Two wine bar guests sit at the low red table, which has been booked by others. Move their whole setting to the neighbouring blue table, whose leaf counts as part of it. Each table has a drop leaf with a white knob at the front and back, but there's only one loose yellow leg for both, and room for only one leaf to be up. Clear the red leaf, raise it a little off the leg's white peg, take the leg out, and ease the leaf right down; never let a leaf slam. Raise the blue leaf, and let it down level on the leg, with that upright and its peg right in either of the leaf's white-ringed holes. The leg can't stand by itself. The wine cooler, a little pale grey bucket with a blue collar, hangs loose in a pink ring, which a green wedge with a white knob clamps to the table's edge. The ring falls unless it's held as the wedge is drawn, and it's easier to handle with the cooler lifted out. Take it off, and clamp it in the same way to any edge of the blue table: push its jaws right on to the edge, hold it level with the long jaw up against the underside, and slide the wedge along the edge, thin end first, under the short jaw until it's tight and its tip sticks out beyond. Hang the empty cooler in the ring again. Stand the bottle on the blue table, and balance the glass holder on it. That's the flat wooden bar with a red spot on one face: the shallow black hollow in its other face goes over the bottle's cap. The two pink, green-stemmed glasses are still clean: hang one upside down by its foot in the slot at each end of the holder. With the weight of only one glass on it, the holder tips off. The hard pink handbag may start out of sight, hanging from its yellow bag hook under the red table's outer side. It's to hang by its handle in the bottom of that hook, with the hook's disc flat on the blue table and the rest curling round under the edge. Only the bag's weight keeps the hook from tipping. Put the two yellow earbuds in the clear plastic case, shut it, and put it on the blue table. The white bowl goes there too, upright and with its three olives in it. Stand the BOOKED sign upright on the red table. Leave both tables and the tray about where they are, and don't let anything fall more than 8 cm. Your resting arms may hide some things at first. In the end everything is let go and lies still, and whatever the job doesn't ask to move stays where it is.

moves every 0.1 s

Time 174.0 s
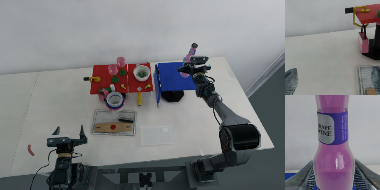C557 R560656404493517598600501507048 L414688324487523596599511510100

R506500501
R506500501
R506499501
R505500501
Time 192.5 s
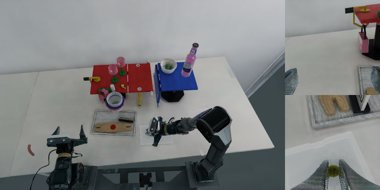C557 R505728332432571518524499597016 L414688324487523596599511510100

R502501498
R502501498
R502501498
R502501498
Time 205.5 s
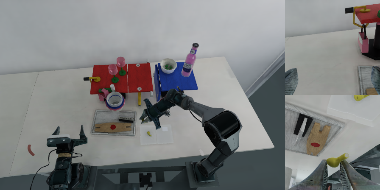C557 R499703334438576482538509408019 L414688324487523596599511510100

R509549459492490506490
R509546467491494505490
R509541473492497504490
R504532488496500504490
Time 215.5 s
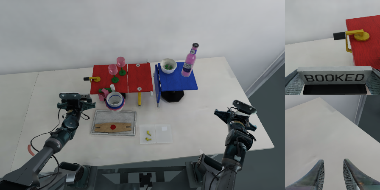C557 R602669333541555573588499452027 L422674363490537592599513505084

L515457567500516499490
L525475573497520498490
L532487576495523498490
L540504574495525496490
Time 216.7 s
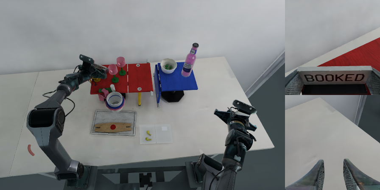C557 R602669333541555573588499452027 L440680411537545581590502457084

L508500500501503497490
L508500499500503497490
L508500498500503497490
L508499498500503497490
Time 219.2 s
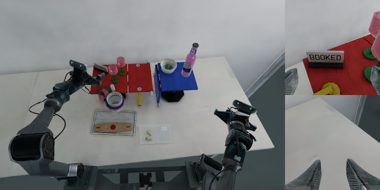C557 R602669333541555573588499452036 L439665389535540585592502461099

L543475458506491499500
L559485464506495500500
L565492467506496501500
R489503508503497503500 L568499470508498506500
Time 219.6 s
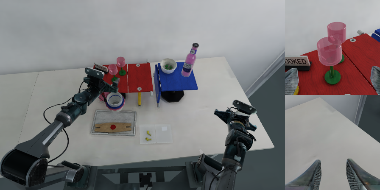C557 R602669334540555573588499452036 L462661376533535588593506463099

R478506517506494507500 L567503471510498508500
R459511529511489514500 L566511475511497510500
R446514536513486518500 L566519477512497511500
R433516540514484522500 L563529479511495508500
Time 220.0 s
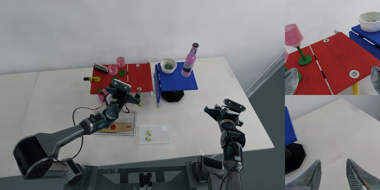C557 R587673342521550584592518466036 L486668367530531590591520463099

R427517541513482525500 L560532480510493503500
R422516538510482527500 L550539482507491496500
R419514536508481528500 L542545484505489492500
R416513531504481531500 L525555492503486488500
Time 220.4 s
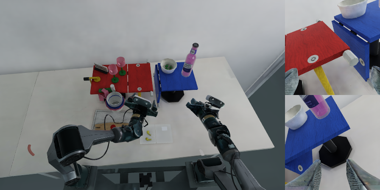C557 R562678354488543589587547489036 L503686360523529593593521471099

R414512527502480532500 L513562499503484486500
R415510522497480535500 L496563509502483485500
R415510518494478536500 L485559517503483486500
R423508514491479532500 L480547520503486487500
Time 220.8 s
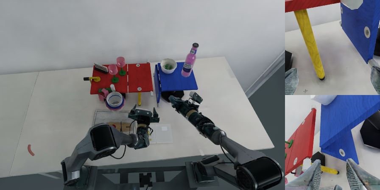C557 R535684361455537581565576501036 L502710361509529595599510487099

R431502512491481529500 L478537522504489489500
R448501508492485523500 L482524518504492491500
R460502505493488517500 L486516515504494493500
R477501503496493510500 L493504510504497495500
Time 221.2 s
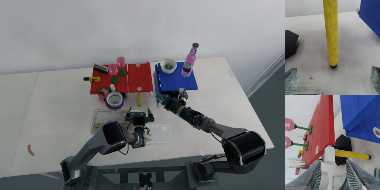C557 R519685363435530570544590502036 L495722365502530596600502497099

R488500502498496505500 L498496507505499497500
R495500501 L501492505505500498500
R497500501 L502491504505500499500
R497500501 L502492504504500499500
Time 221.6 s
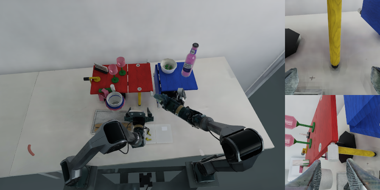C557 R517685363433529568541591502036 L495722366502529596600501498099

R497501501 L501492504504500499500
R498501501 L501493503504500499500
L501495502
L501498501
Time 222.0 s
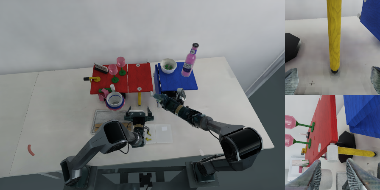C557 R517685364433529568541591502036 L495720367502525597600501498099

hold
hold
hold
hold
R494502506 L500502510500500500460
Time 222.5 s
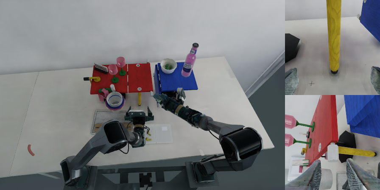C557 R516685364432529568541591502036 L495720367502525597600500498093

R488503512500500499500 L501504519500499499460
R486504516 L501505525500499499460
R488505517 L501507524499500500475
R491506515 L502508520498501501487
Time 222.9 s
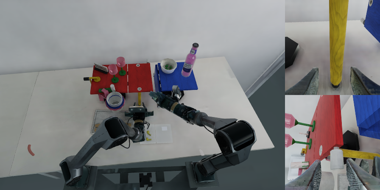C557 R512686367431529567541591503036 L495721374501523597600498500044

R493506512 L503508516498502501500
R497504508 L503506509498502502500
R500503505 L502505503498501502500
R502503503 L502504500
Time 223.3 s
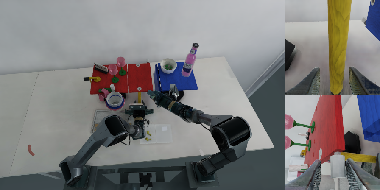C557 R509687370431529567541591503036 L495722378501523597600499499041

R503503502 L502504499
R503503501 L501504499
R503503501 L501504499
R503503501 L501504499
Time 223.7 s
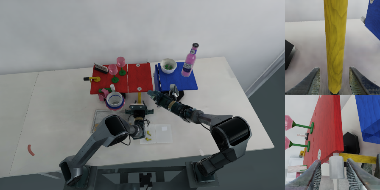C557 R509687370432529567542591503036 L496722378502524597600500498041

R502502500 L500502499
hold
R501501500500500500464 L499501499500500500460
R500500500500500500464 L499500500500500500460
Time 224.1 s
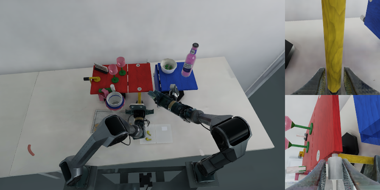C557 R510688370433530568542591502021 L496723378502525597600500498022

R500500499500500500478 L500500500500500499474
R500500499500500500483 L499500499500500499484
R500499500500500500483 L499500500500500500484
R500499500500500500483 L499500500500500500484
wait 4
R499492499
R498484499500499501490
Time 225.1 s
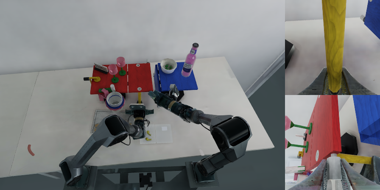C557 R510687370433530568543590502018 L496723378502525597600500498017

R497478500
R495474499
R493475499
R493476500
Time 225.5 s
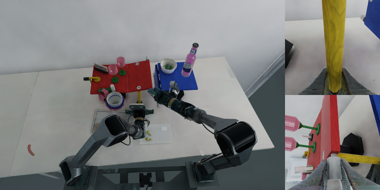C557 R509681370433531567543590502018 L496723378502525597600500498017

R495483500
R496489500
R498493500
R498494500
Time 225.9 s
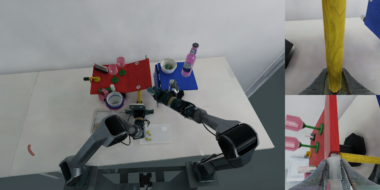C557 R508679370433531567544590502018 L496723378502525597600500498017

R498493500
R498493500
R498494500
R499496500
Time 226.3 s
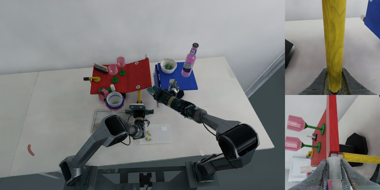C557 R508678370432530567542591502018 L496723378502525597600500498017

R499498500
hold
hold
L500498489
L501495477
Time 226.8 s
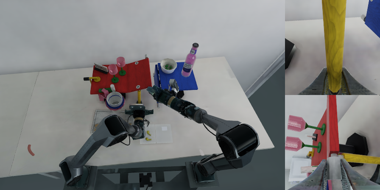C557 R507678370432530567542591502018 L495723377502525597600501498017

L503491466499501499490
L507486460499502497490
R503511501 L507475450499506495490
R507522501500501499490 L506467442499510495490
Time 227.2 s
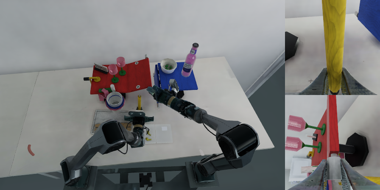C557 R508678370432530567542591502018 L495719363506528596600500493017

R507535501 L501462432500518498490
R506545501501500497490 L497460425500525501490
R501548501501500495490 L494461424501530501490
R497548502501500493490 L496462424501533500490
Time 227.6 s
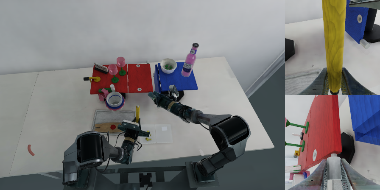C557 R510692370434533567546589502018 L493706340530529591595502468017

R491545501501500492490 L498468432502532498490
R486543501501500493490 L499473439502530498490
R480540500501501493490 L501480453501524497490
R476538500501501493490 L502484463501519496490
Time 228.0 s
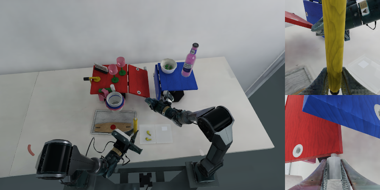C557 R505706370437539567555584503018 L491698322557527578581502441017

R471534500501501492490 L503490477500511497490
R469531500501501492490 L504494487500506498490
R465525500501501492490 L505496494500503498490
R463522500501500492490 L504497496
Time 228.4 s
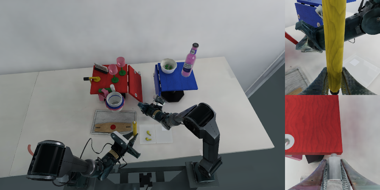C557 R495716370442545568563578503018 L491696319562526574577501436017

R464516500501500493490 L504497496
R467511500501501493490 L504497496
R474507500501501494490 L504498497
R480504500501501495490 L503499498
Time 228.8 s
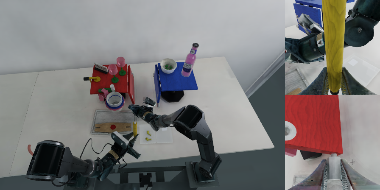C557 R484720369445549568568573503018 L492696318563526574576501435017

R485502501501500497490 L503499499
R488501501 L502499499
R493500501
R496500501
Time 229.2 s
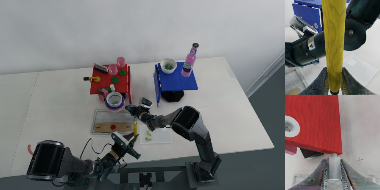C557 R481721369446550568570572503018 L492696318563525573576500435017

hold
hold
hold
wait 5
R501500500500500499519
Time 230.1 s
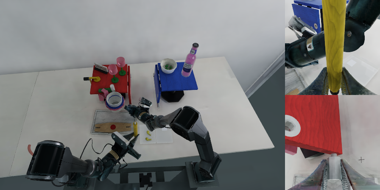C557 R480721369446550568570572503019 L492696318563525573576500435017

R502499500500501500519
R501500500500501500516
R502502498
R508498489
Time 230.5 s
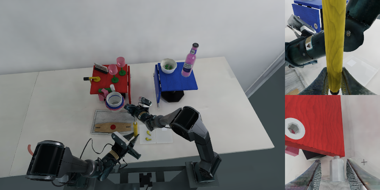C557 R480719369446548569569572504036 L492696318563525573576500435017

R515493481
R518492478501494493500
R517494479504488486500
R515498482506482479500
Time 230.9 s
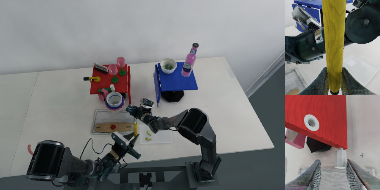C557 R483714364444548567573567513036 L492696318563525573576500435017

R515503484507479475500
R517507485509477472500
R518508485510476471500
R519509487511475469500
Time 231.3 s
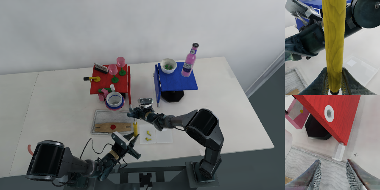C557 R486712361441555559581543541036 L492696318563525573576500435017

R520509488512475468500
R521510491512474467500
R521510492512474466500
R522510495513474466500
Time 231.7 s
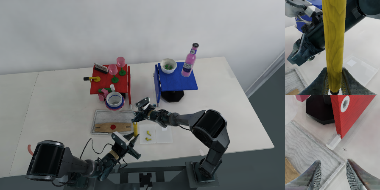C557 R491713358444565552572507569036 L492696317563525573576500435017

R521508498514474467500
R522507501514475468500
R523507502513475468500
R524506502513475467500
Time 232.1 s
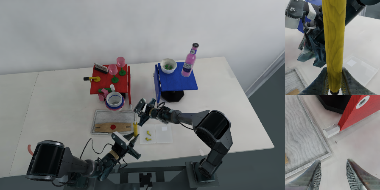C557 R496713359452573549545473585036 L492696317563525573576500435017

R525506502513475467500
R526505502513475466500
R527505502513476466500
R528503501513476466500
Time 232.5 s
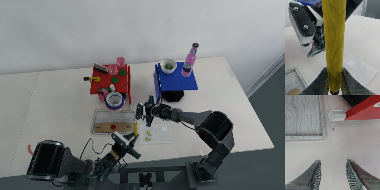C557 R502713360463579549505449586036 L492696317563525573576500435017

R528502500512476466500
R528501499511476466500
R526500498511476465500
R526500498511477465500
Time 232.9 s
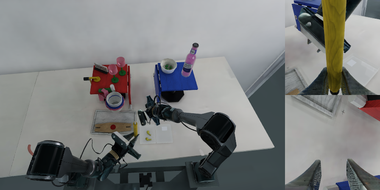C557 R508713360476582552462443573036 L492696317563525573576500435017

R526499499511477465500
R526499500510478464500
R526499501509478463500
R525501502509478463500
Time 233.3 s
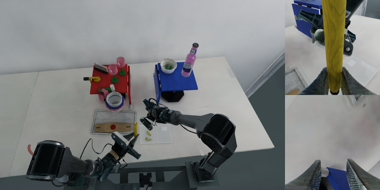C557 R513711360490581557425456550036 L492696318563525573576500435017

R525502503508478463500
R523504504508478463500
R523507505507478462500
R522510505506479462500
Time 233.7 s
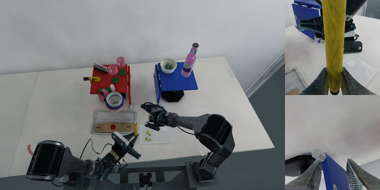C557 R516711362501576565404483522036 L492696318563525573576500435017

R522511505505479462500
R520511504504482466500
R518510504504485471500
R516508503503490478500
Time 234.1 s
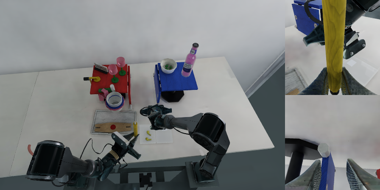C557 R519713364508571570401512499036 L492696318563525573576500435017

R514507502502493483500
R513505500502497488500
R513505499501500491500
R513505499501502494500
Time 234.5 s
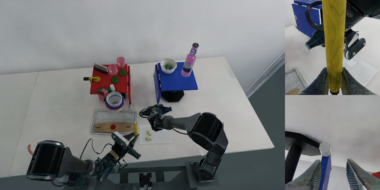C557 R519713364509569572402520493036 L492696318563525573576500435017

R513505499501502495500
R513505499501502495500
R513505499500503495500
R510503499500503496500
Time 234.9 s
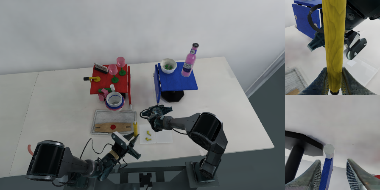C557 R521714364512568572403524493036 L492696318563525573576500435017

R507502499
R504501499
R502501499
hold
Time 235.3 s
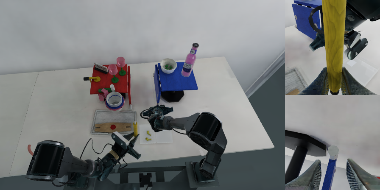C557 R522714364514568572403525495036 L492696318563525573576500435017

hold
hold
R501507506
R503513512
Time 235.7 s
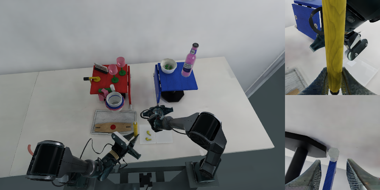C557 R523716364515568571404526495036 L492696318563525573576500435017

R503515516
R501514518
R498510517
R497508516501498502500
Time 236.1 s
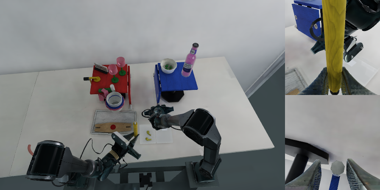C557 R525721368516569571404527496036 L492696318563525573576500435017

R496504511501498502500
R495501507
R495498505
R495498504
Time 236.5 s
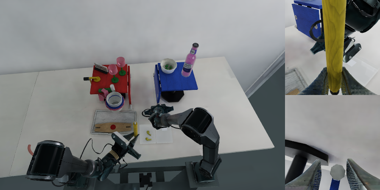C557 R525722370516568571404527496036 L492696318563525573576500435017

R495498504
R495498504
R495498503
R497499502
